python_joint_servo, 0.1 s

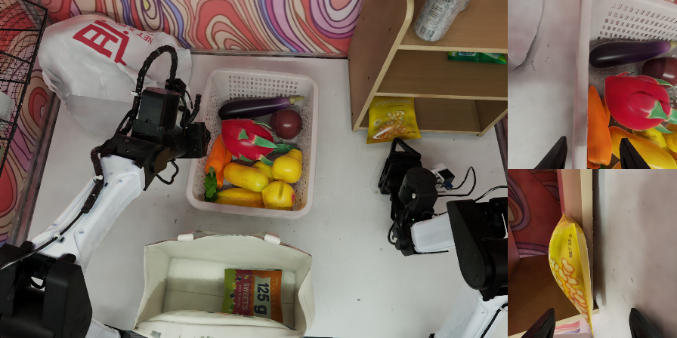R joints 7 119 35 64 7 93, 458 -272 36, 94 -2 -34, -34 1 -94, 59. L joints -15 97 71 -26 7 -16, 426 174 141, 55 -27 -79, -8 -96 27, 44. Camera 32 44 905, 39 1 -92, 4 -100 1
right.servo_j([0.123, 2.070, 0.606, 1.109, 0.126, 1.617])
right.gripper.move(0.059)
left.servo_j([-0.255, 1.688, 1.234, -0.462, 0.129, -0.285])
left.gripper.move(0.044)

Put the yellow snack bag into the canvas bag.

right.servo_j([0.111, 2.128, 0.689, 1.154, 0.110, 1.596])
right.gripper.move(0.060)
left.gripper.move(0.045)
